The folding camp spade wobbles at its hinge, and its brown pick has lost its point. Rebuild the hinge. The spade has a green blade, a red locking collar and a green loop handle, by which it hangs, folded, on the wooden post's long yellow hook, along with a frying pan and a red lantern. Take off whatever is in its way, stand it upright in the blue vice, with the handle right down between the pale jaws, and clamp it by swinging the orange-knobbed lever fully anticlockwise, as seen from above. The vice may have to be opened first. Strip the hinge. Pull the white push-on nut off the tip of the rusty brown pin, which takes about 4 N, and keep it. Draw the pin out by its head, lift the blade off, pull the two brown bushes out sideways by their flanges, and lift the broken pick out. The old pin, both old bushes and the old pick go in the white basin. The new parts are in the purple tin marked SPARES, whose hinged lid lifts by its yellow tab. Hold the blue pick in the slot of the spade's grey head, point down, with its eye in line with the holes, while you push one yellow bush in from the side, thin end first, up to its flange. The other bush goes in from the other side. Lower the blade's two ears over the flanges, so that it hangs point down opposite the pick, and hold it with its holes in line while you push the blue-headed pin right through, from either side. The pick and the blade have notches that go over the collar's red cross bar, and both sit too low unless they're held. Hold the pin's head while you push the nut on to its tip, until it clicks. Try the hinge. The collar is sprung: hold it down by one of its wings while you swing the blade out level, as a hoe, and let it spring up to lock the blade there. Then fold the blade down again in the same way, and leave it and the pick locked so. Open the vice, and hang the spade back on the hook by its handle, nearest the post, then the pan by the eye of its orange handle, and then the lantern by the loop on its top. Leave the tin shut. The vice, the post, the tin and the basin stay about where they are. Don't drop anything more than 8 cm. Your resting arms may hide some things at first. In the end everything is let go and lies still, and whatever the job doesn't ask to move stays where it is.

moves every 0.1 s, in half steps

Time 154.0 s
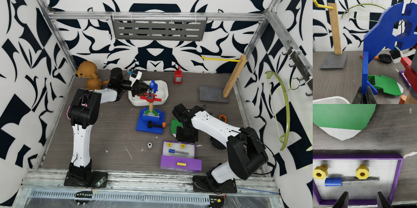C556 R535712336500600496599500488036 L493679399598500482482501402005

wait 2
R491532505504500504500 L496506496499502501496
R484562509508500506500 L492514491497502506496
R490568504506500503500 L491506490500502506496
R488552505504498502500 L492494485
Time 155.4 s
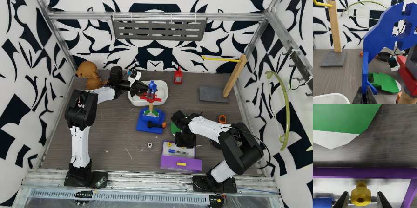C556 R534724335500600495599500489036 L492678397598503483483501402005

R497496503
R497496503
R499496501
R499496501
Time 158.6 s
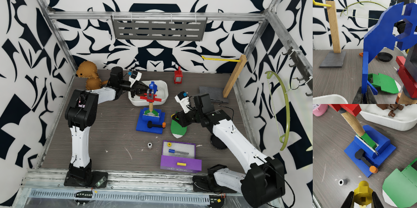C556 R520682359435565540572534561021 L493679397598502482482501402005

R446404554575440551490
R449412551575440548490
R452414548575440548490
R457418542575442548490
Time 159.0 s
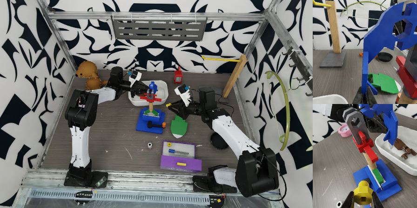C556 R514673368415538537548527583021 L493679397598502482482501402005

R461418535577444547490
R466424531571448543490
R472432528567452539490
R470446524554462533490
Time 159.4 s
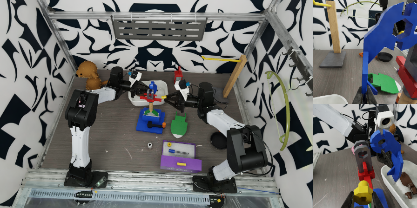C556 R508669376404512523525513596021 L493679397598502482482501402005

R468454521544472525490
R460456512532482517490
R455464503522488510490
R465474497515492505490
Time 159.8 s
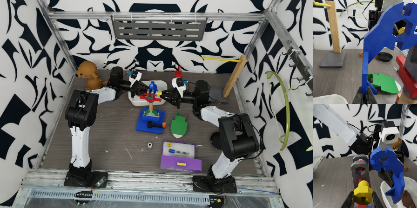C556 R502666379401503516516504599021 L493679397598502482482501402005

R483482499511496503490
R497490503508500503490
R498494504508500503490
R501494504507500502490
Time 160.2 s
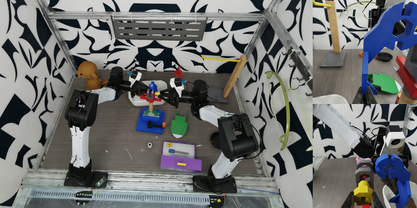C556 R501665378401502514514503599021 L493679397598502482482501402005

R501494504507500502490
R501494504507500502490
R500494503
R500496500
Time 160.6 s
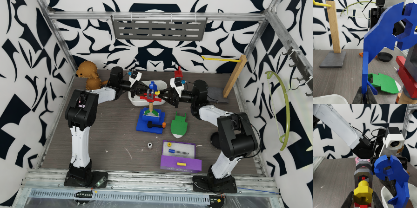C556 R501665379401501514514500599021 L493679397598502482482501402005

hold
hold
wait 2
L499498496
L498498491501500501496
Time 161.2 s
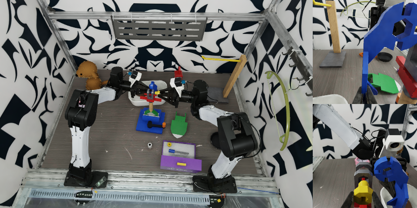C556 R501664379401501514514499599021 L493679396598502482482501402005

L498498489
L498492486
L495488480
L496482477
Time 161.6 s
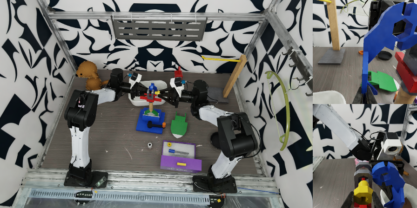C556 R501664379401501514514499599021 L492681395599504484484498401005

L496480471506502497496
L496478466507506496496
L496478460510508496496
L497476455513512494496
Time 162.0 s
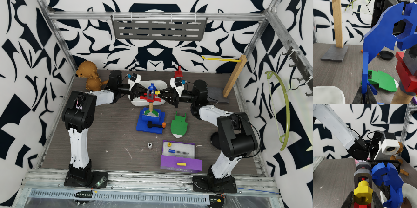C556 R501664379401501514514499599021 L491681395599505489489495401005

L497480452513514494496
L498482450513518494496
L501482453515520492496
L502480458515520492496
